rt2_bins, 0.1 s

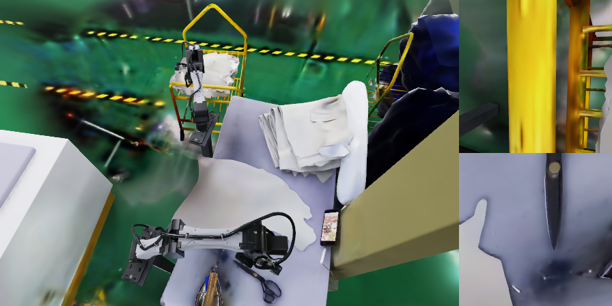R 413 -225 168, 0 -2 -100, -29 -96 2, 43. L -264 732 -99, -27 -36 -89, -20 93 -31, 56. Camera 387 -390 1143, -15 48 -86, 95 31 1

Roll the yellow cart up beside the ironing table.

0 128 128 128 128 128 128 133 127 127 126 128 128 128 103
